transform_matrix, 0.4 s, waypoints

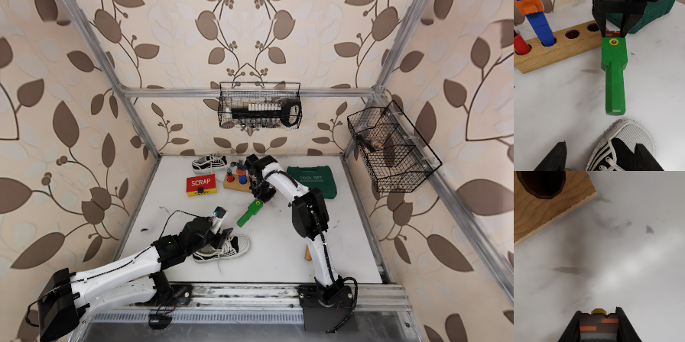R 368 -68 106, 3 1 -100, -64 -77 -3, 30. L 218 80 155, 64 -51 -58, -63 -78 -2, 56. Camera -123 -57 912, 63 1 -77, 1 -100 -1
right matrix: 0.766 -0.643 0.025 0.368 -0.643 -0.766 0.011 -0.068 0.012 -0.025 -1.000 0.106; gripper: 0.030
left matrix: 0.439 -0.629 0.641 0.218 -0.376 -0.777 -0.505 0.080 0.816 -0.019 -0.578 0.155; gripper: 0.056

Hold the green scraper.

right matrix: 0.764 -0.645 0.007 0.366 -0.645 -0.764 -0.003 -0.070 0.007 -0.002 -1.000 0.101; gripper: 0.000
left matrix: 0.437 -0.632 0.641 0.229 -0.359 -0.775 -0.520 0.055 0.825 -0.003 -0.565 0.146; gripper: 0.057
